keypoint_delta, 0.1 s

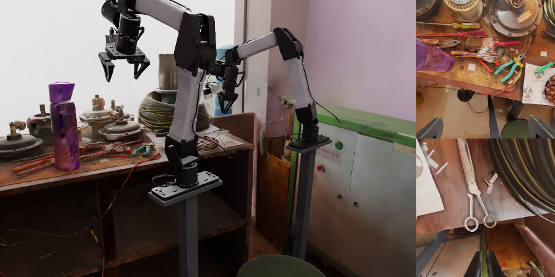R 71 319 1450, -18 98 -4, -33 -3 95, 9. L -269 118 1040, -28 90 34, 76 0 64, 92. Camera 413, 0 30 95, 100 0 0

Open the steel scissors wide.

R478520496510501493506503482
